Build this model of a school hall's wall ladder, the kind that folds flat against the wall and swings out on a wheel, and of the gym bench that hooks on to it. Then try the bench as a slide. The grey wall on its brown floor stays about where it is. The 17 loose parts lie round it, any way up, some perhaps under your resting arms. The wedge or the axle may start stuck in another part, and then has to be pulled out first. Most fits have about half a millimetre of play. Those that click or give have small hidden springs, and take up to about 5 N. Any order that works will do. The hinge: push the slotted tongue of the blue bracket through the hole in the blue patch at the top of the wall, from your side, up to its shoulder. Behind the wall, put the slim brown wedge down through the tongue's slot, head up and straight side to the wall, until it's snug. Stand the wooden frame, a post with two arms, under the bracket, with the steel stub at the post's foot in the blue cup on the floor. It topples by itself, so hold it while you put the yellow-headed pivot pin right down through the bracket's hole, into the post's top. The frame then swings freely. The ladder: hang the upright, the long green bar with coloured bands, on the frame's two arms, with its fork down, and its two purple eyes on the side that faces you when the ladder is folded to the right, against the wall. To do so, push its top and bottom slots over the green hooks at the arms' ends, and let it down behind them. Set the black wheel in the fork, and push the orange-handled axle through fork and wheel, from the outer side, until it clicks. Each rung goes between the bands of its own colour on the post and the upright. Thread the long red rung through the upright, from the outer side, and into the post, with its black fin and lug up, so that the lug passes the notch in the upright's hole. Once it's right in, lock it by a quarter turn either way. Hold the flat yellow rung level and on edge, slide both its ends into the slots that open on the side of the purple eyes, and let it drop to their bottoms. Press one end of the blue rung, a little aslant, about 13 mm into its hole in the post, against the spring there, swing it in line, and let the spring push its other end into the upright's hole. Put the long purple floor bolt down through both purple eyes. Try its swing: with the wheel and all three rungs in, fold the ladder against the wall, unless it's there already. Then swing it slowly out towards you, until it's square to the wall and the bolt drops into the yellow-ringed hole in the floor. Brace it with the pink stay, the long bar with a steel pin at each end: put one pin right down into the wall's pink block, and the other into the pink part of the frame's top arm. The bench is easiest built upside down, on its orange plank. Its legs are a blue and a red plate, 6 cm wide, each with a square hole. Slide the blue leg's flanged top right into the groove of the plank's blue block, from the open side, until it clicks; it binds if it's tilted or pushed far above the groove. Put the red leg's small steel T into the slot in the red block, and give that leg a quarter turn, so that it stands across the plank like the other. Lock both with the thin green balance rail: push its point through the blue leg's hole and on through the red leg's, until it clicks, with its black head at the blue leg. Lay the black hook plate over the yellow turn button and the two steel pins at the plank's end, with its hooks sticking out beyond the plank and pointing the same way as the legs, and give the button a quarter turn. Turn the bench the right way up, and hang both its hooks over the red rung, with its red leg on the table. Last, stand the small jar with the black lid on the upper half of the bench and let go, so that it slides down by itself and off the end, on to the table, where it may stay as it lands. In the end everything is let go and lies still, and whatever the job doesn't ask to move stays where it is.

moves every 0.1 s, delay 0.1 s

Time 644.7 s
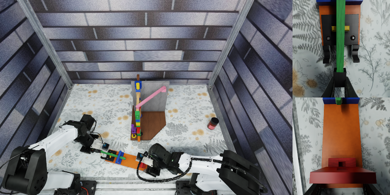C550 R505719306444581514524499597066 L437713324524597493472500404017

R511510497498502494490 L508500500
R511510497497502495490 L508499500
R511510497497503495490 L508499500
R511510496497502495490 L508499500
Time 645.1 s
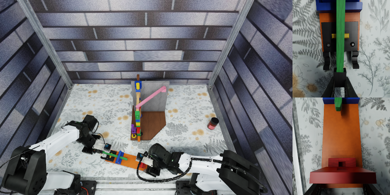C550 R505719306444581514524499597066 L440713323524597492472499404017

R511510496497502495490 L508500500
R511510496497502495490 L508500500
R511510496497502495490 L508500501
R511510497498502495490 L508499501
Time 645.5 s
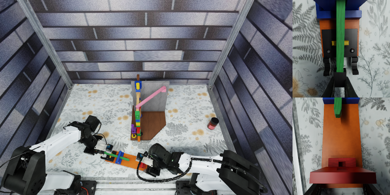C550 R505719306444581514524499597066 L442713322524597492472499404017

R511510497498502494490 L508499501
R511510497498502495490 L508499501
R511510496497502495490 L508499501
R511510496497502495490 L509499501
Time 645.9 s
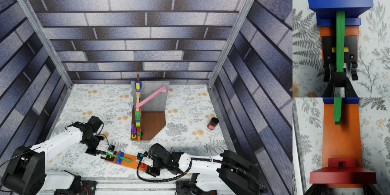C550 R505719306444581514523499597066 L445713321524597492472499404017

R511510496497502495490 L508499501
R511510497497502495490 L508499502
R511510497497502495490 L508499502501497499490
R511510497498502494490 L508499502
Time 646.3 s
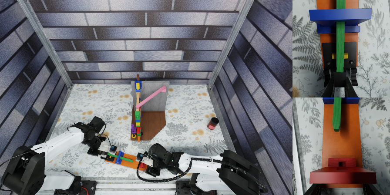C550 R505719306444581514523499597066 L447713320524597492472499404017

R511510497498503494490 L509499502501497499490
R511510497498503495490 L510499502501497499490
R511510497497503495490 L509500503
R511510498497503495490 L509500503
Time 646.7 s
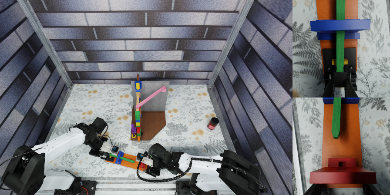C550 R505719306444581514523499597066 L450713320524597492472499404017

R511510497497503495490 L509500503
R511510496497503495490 L510500503
R511510496497503495490 L510500503
R511510496497503495490 L510500503
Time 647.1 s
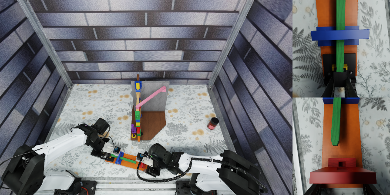C550 R505719306444581514523499597066 L452712319525597492472499404017

R511510497497503495490 L510500503
R511510497497503495490 L509500504
R511510497497503494490 L509500504
R512511496497503494490 L508500504
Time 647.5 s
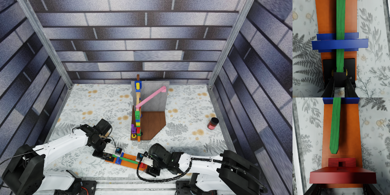C550 R505719306444581514523499597066 L454712318525597492472500404017

R512511496497503494490 L507500504
R512511497497503494490 L505500505
R512511497497503494490 L504500506
R512511497497503494490 L503500506
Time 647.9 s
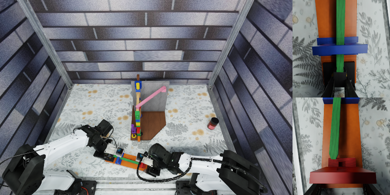C550 R505719306444581514523499597066 L455713318525597492472500404017

R512511496497503494490 L503500506
R512511496497503494490 L503500506
R512511496497503494490 L503500506
R512511497497503494490 L503500506
R512511497497503494490 L502499506
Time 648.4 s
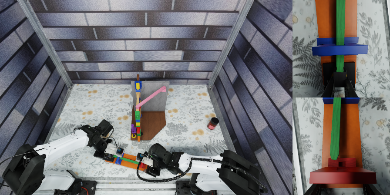C550 R505719306444581514523499597066 L456713318525597492473499404017

R512511497497503494490 L502499506
R512511496497503494490 L502499506
R512511496497503494490 L502499506
R512511496497503494490 L502499506
R512511497497503494490 L502499506
R512511497497503494490 L502499506
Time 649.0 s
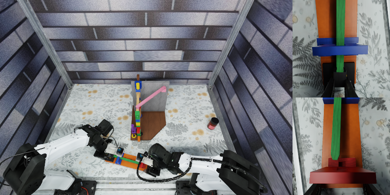C550 R505719306444581514523499597066 L456713318524597491473498404017

R512511497497503494490 L502499506
R512511496497503494490 L502499506
R512511496497503494490 L502499506
R512511496497503494490 L502499505
R500500500500500500490 L500500500500500500490
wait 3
R511511494497500494490 L502499502502499500490
R519518489495499490490 L503498503503498499490
R520519488495499490490 L503497503503498499490
R520519486494498490490 L504496505505498499490
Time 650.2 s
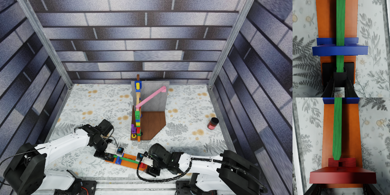C550 R505719306444581514523499597066 L456713317524597491475497403017

R519519485494497490490 L506495506507497498490
R519519483493496490490 L507494510508497497490
R519520481493495490490 L508494514509497496490
R519520479492494491490 L508494517510498495490
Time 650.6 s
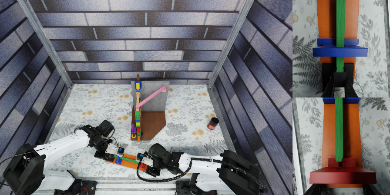C550 R505719306444581514523499597066 L456712318523597493477499403017

R519520476492492491490 L509493518510498495490
R519520476492492491490 L508493517510498495490
R519520477492492491490 L508493517510498495490
R519520477492492491490 L508493517510498495490
R519520477492492491490 L508493517510498495490
R519520479492494490490 L507494513508499495490
R519519482493495490490 L505495509506500496490
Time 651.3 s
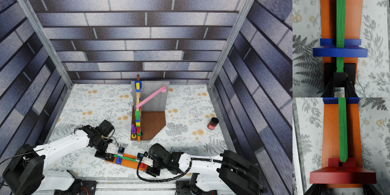C550 R505719306444581514523499597066 L456712318524597495478500402017

R519519484493496490490 L505496506504500497490
R519519483493496490490 L505496506504501497490
R520519485494497490490 L504497504503501498490
R520519487494498490490 L502497501502501498490
R520519489495499490490 L501498499500501499490
R520519490495500490490 L500499497
R520519490495500490490 L500499497
R520519490495500490490 L500499497
R520519489495500490490 L500499497
R520519489495499490490 L500499497
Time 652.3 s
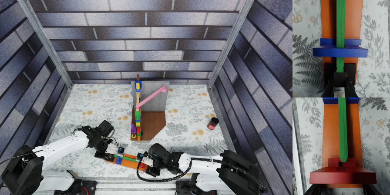C550 R505719306444582514523499597066 L456712318524597496478501402017

R520519489495499490490 L500499497
R520519489495500490490 L500499497
R520519489495499490490 L500499497
R520519489495499490490 L500499497
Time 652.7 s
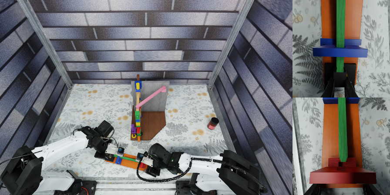C550 R505719306444581514523499597066 L456712318524597496478502403017

R520519489495500490490 L500499497
R520519488495499490490 L500499498
R520519489495499490490 L500499498
R520519490495500490490 L500499498
R520519489495500490490 L500499498
R520519489495499490490 L500499498
R520519489495500490490 L500499498
R520519489495500490490
R520519489495499490490
R520519490495500490490
R520519489495500490490
R520519489495499490490
R520519490495500490490 L499502499498501501490
R520518492496501490490 L498504499498501502490
R520519491496501490490 L499504499498501502490
R520519491496501490490 L500504498498500502490
R520519491495501490490 L501504498498500502490
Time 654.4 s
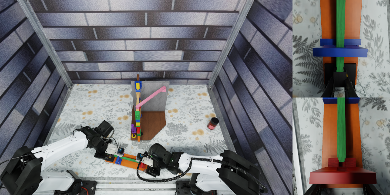C550 R505719306444582514523499597066 L456712318524597496477502403017

R520518491495501490490 L501504498498500502490
R520518491495501490490 L502504498498500502490
R519518490495501490490 L504503498
R519518490495501490490 L504503498
R519518491496501491490 L505503498
R519518492496501491490 L505503498
R519518492496501491490 L505503498
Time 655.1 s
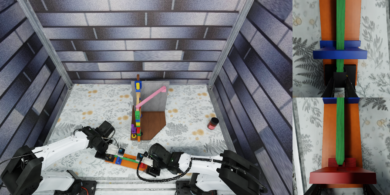C550 R505719306444582514523499597066 L457712317524597496476502403017

R519518492496501491490 L505503499
R519518491496501491490 L505503499
R519518491496501491490 L505503499
R519518492496501491490 L505503499
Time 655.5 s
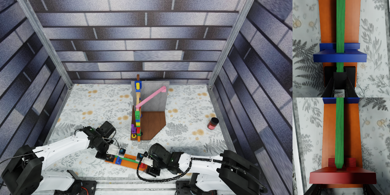C550 R505719306444582514522499597066 L458712317524597496476502403017

R519518492496501491490 L504503500
R519518492496501491490 L503503500
R519518492496501491490 L503504501
R519518492496501491490 L503504500
R519518491496501491490 L503503500
R519518491495501491490 L502503500
R519518491496501491490 L502504500
R519518491496501491490 L502504500
R519518491496501491490 L502503501
R519518492496501491490 L502504500
R519518492496501491490 L502504501
R519518492496501491490 L502503500
R519518491496501491490 L502504500
R519518491496501491490 L502504500
R519518491496501491490 L502503501
R519518492496501491490 L502504500
R519518492496501491490 L502504500
R519518492496501491490 L502504500
R519518492496501491490 L502503500
R519518491495501491490 L502504500
R519518491496501491490 L502503501
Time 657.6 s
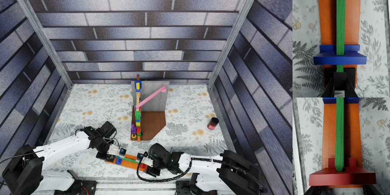C550 R505719306444582514522499597066 L459712317523597495476501403017

R519518491496501491490 L501503501
R519518491496501491490 L501503501
R519518492496501491490 L502503501
R519518492496501491490 L501503501
R519518492496501491490 L501504500
R519518491496501491490 L500505500499497501490
R519518491496501491490 L500505500499497501490
R519518491496501491490 L499506499499496501490
R519518492496501491490 L498506498498496502490
R519518492496501491490 L497507498498496502490
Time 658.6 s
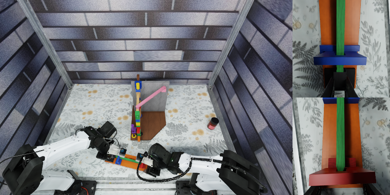C550 R505719306444582514522499597066 L459712317523597495477501403017

R519518492496501491490 L497507498499496502490
R519518492496501491490 L497507498499497502490
R519518491496501491490 L497507498499497502490
R519518491496501491490 L497507498499498502490
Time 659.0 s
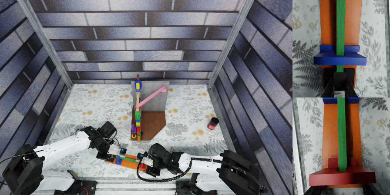C550 R505719306444582514522499597066 L459712317523597495479500402017

R519518491496501491490 L497507499
R519518492496501491490 L497507499
R519518492496501491490 L497507499
R519518492496501491490 L497507499
R519518492496501491490 L497507499
R519518491496501491490 L497507498
R519518491496501491490 L497506499
R519518491496501491490 L497506499
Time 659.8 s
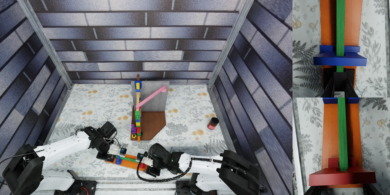C550 R505719306444582514522499597066 L459712316524597495480500402017

R519518492496501491490 L497506499
R519518492496501491490 L497506499
R519518492496501491490 L497506499
R519518492496501491490 L497506499
R519518491496501491490 L497506499
R519518491496501491490 L497506499
R517517492496501491490 L496505498
R516516493496501492490 L496505496501501501490
R516515494496501492490 L498504496
R515515494497501492490 L499504496
R515515493497501493490 L501503497500501501490
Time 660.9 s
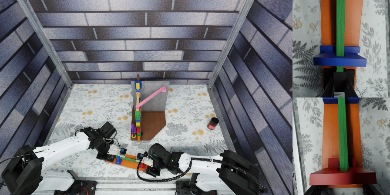C550 R505719306444582514522499597066 L459712316525597496479501402017

R514514493497501493490 L501503497
R514514494497501493490 L502502497499500501490
R514514494497501493490 L503502497
R513513495497501494490 L504501497499500500490
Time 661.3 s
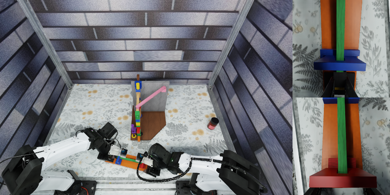C550 R505719306444582514522499597066 L461712316525597496479502402017

R513513495497501494490 L506500498
R511512496497501494490 L508499498499500498490
R510511495498501495490 L510498498
R509510496498501496490 L512497499499501497490
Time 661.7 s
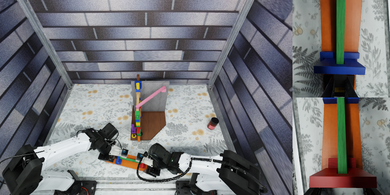C550 R505719306444582514522499597066 L462712316526597497479502402017

R508509497498501496490 L514496499499501496490
R507508498498501496490 L514496500499501495490
R506508497498501497490 L516495500499501494490
R506508497499501497490 L516495500499501494490
R506508497499501497490 L515495500499502494490
R509510497498501496490 L512496500499501496490
R512512496497501494490 L509497500499501497490
R513513495497501494490 L507498499499501498490
R514515494497501493490 L505499499499500499490
R517516493496501492490 L502500499499500501490
R518517492496501491490 L500501499
R518517492496501491490
R518517492496501491490
R518517492496501491490
R518517492496501491490
R518517492496501491490
R518517492496501491490
R518517492496501491490
R518517492496501491490
R513513494497501494490 L506496502500500498490
R508509496498501496490 L511492506502501496490
R507508497498501497490 L514491506502501494490
R505507498499501497490 L516491506502501493490
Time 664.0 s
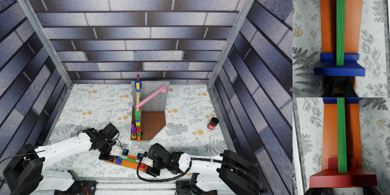C550 R505719306444582514522499597066 L462712316525597496479502402017

R504506498 L518490506502501492490
R503505499499501498490 L520489506502502491490
R502504500499501499490 L522488506502502490490
R501503500 L523487506502502489490
R501504500 L523487506502502489490
R502504500 L523487506502502489490
R502504500 L523487506502502489490
R502504500 L523487506502502489490
R505506499 L519489506502502491490
R507509498499501496490 L515491506502501493490
R510511496498501495490 L510493505502501496490
R512513495497501494490 L507494505502500498490
R513513495497501494490 L504495505502500499490
R513513495497501494490 L504495505
R514514494497501493490 L501496505502500500490
R516516493497501492490 L498498504502499502490
R518517492496501491490 L495499504502499503490
R518517492496501491490 L495499504502499504490
R519518492496501491490 L494499504502499504490
R520518491496501490490 L493499504502499505490
R520519491496501490490 L493499504502499504490
R520518492496501491490 L494499504502499504490
R520518492496501491490 L494499504502499504490
R520518492496501490490 L494499504502499504490
R519519491496501490490 L494499504502499504490
R519518491496501491490 L494499504502499504490
R520518492496501491490 L494499504502499504490
R520518492496502490490 L495499504501499503490
R520518492496501490490 L495500503501499503490
R520518491496501491490 L495500503501499503490
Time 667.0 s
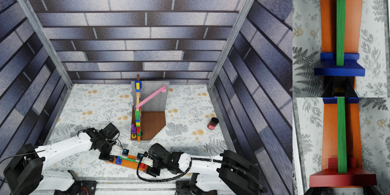C550 R505719306444582514522499597066 L462712316524597496479502402017

R520518493496502491490 L495500503502499503490
R520518491496501491490 L495500503502499503490
R520518491496501490490 L495500503502499502490
R520518491496501491490 L495500503502499502490
R520519492496501490490 L495500503502499502490
R520518492496501491490 L495500503502499502490
R520518491496501491490 L495500503502499502490
R520518491496501491490 L495500503502499502490
R519518491496501491490 L495500503502499502490
R520518491496501490490 L496500502
R520518491496501490490 L496500502
R520518492496501491490 L496500502
R520518492496501491490 L496500502
R520518492496501491490 L497500502
R519518491496501491490 L497500502
R511510495498501495522 L499500501500500501540
R502502500500500499522 L501500500500500499540
